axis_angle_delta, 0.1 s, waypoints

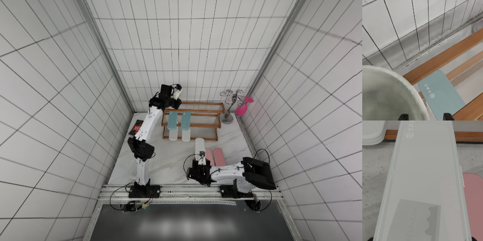R 194 -80 70, 84 -6 -54, -6 -100 3, 73. L 503 78 361, 69 -46 -56, -59 -81 -5, 29. Camera -127 61 889, 65 0 -76, 0 -100 0

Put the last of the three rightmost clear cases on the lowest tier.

right position: 0.3 0.0 1.0; rotation: 0.47 -0.87 -0.15 1.8; gripper: 5.1
left position: -0.1 0.2 -3.1; rotation: 0.27 0.96 -0.02 6.0; gripper: 3.0
